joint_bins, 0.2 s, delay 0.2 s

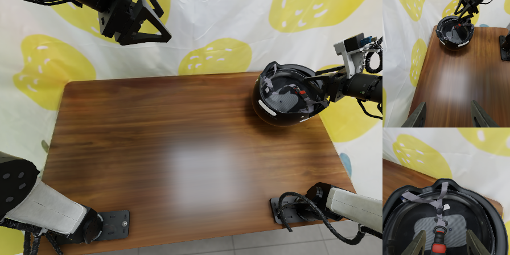R joints -25 72 52 -28 -42 -34, 341 -345 198, 74 40 -54, 45 -89 -3, 49. L joints -22 103 135 -87 37 47, 309 78 388, 20 -73 -65, -98 -19 -9, 55. Camera 19 55 580, 43 -7 -90, -8 -100 4

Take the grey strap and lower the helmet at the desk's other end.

116 120 145 95 120 115 135 128 128 128 128 128 128 148
